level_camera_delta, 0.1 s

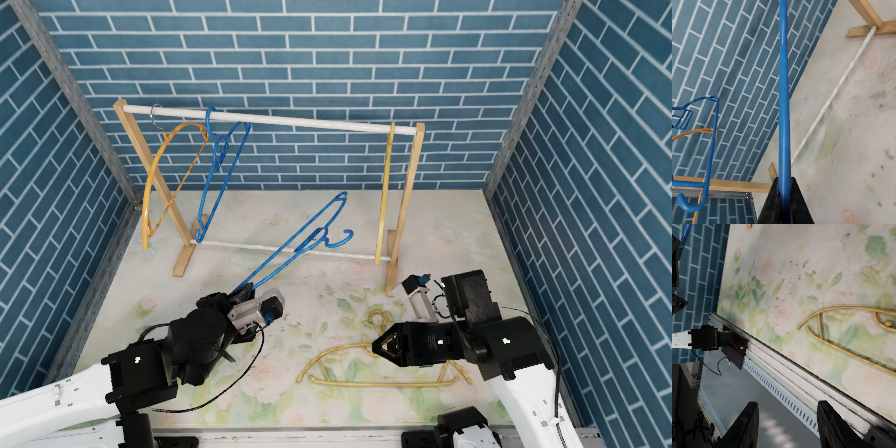R 93 644 265, -72 67 20, 69 66 29, 41. L -161 619 367, 29 27 92, 44 81 -38, 7. Camera 881, 1 76 65, 100 -1 0

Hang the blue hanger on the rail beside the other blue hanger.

R500500493510486503501 L493476512492486476493
